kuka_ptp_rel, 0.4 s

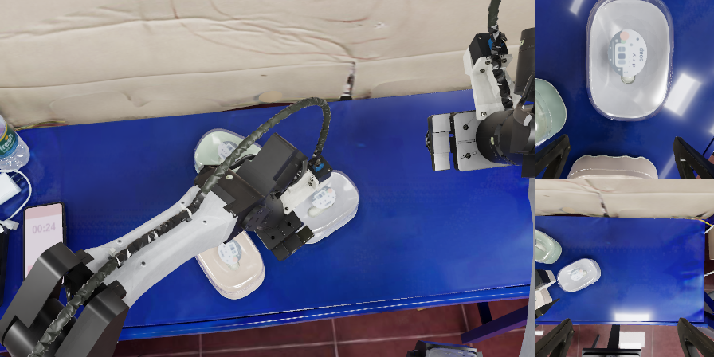R joints -12 76 98 -84 -6 -12, 273 -289 315, 47 0 -88, 3 -100 1, 93. L joints -47 104 73 -37 5 13, 273 -62 78, 18 -33 -93, -87 -49 0, 93. Camera -27 -8 932, 40 -4 -92, -10 -100 0

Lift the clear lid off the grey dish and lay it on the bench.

L: PTP_REL {A1 0.03, A2 0.06, A3 0.23, A4 -0.13, A5 0.02, A6 0.04}
